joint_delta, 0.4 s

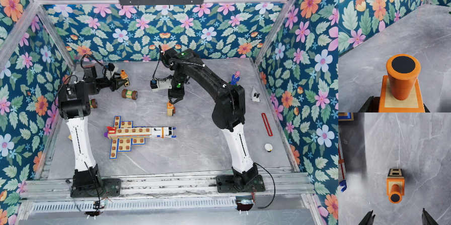R joints 33 130 130 -82 -9 -55, 374 -27 147, -2 20 -98, 100 0 -2, 56. L joints 8 143 95 14 63 31, 579 241 50, 49 -82 -28, -86 -51 2, 43. Camera -148 10 877, 51 -2 -86, -3 -100 1

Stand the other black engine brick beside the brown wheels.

R500500500500500500499 L501508503513504502457
